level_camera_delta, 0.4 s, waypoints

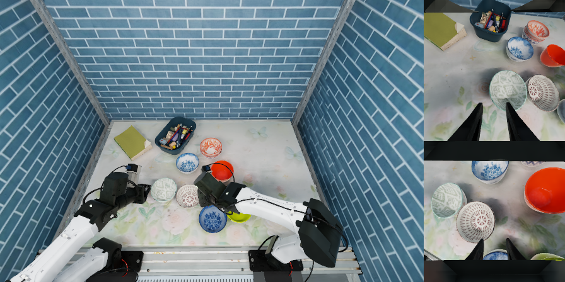R -25 770 353, -32 82 47, 92 16 35, 39. L -275 753 371, 26 69 67, 96 -20 -18, 38. Camera 883, 0 77 64, 100 0 0

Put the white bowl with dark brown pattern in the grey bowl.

R500500500500500500501 L494512495500498501502
